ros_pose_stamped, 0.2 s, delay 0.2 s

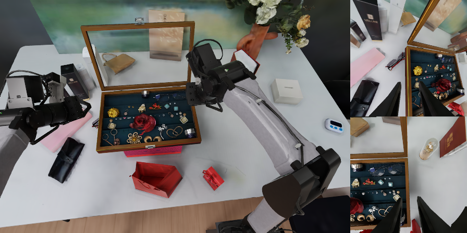R 408 -149 229, 48 -1 -88, -1 -100 0, 33. L 407 235 215, 61 -34 -72, -1 -90 43, 37. Camera 22 -12 758, 51 -8 -86, -11 -99 3
right_pose: {position: {x: 0.4077, y: -0.1492, z: 0.2294}, orientation: {x: 0.968, y: -0.004, z: 0.250, w: 0.003}}
right_gripper: {position: 0.0327}
left_pose: {position: {x: 0.4072, y: 0.2348, z: 0.2146}, orientation: {x: 0.924, y: 0.067, z: 0.313, w: 0.209}}
left_gripper: {position: 0.0374}

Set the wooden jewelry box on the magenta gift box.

right_pose: {position: {x: 0.4134, y: -0.1471, z: 0.2266}, orientation: {x: 0.967, y: -0.002, z: 0.254, w: 0.002}}
right_gripper: {position: 0.0331}
left_pose: {position: {x: 0.4077, y: 0.2370, z: 0.2140}, orientation: {x: 0.925, y: 0.069, z: 0.314, w: 0.203}}
left_gripper: {position: 0.0375}
